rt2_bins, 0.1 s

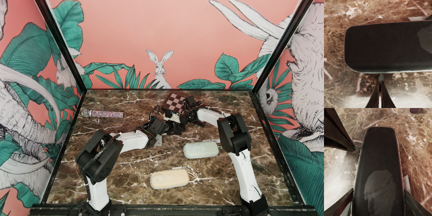R 429 20 28, -6 78 -62, 100 6 -2, 76. L 357 107 28, 53 3 -85, 2 -100 -2, 4. Camera -133 55 895, 63 0 -78, 1 -100 0

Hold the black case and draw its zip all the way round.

0 128 128 128 128 128 128 83 129 121 128 129 127 128 255
